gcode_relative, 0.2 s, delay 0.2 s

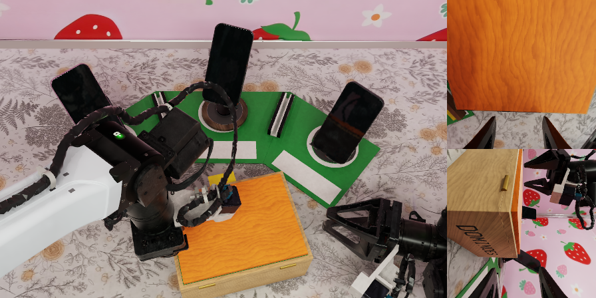R 288 -163 96, 28 96 -6, 1 6 100, 48. L 258 93 112, 4 -9 -100, -97 -23 -2, 51. Camera 6 7 759, 53 0 -85, 0 -100 0

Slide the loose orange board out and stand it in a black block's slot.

T1 G91 G1 X-0.8 Y0.3 Z-1.0 A0.0 B0.0 C0.0 S47.6
T2 G91 G1 X-3.0 Y0.6 Z0.1 A0.1 B0.4 C-0.3 S49.8
